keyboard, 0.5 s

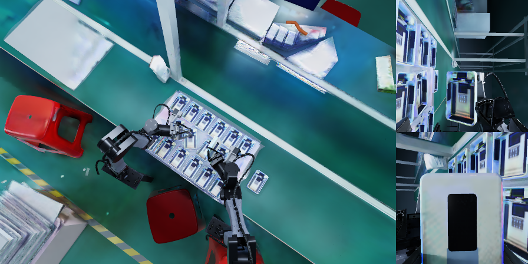R 71 1191 176, -43 42 80, 39 88 -26, 67. L -37 1193 271, 100 1 -8, 1 -100 1, 93. Camera 1317, 0 97 22, 100 0 0

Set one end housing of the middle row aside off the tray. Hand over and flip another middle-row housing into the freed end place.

R> d58 f20 s38 k10 e2 l18 x6
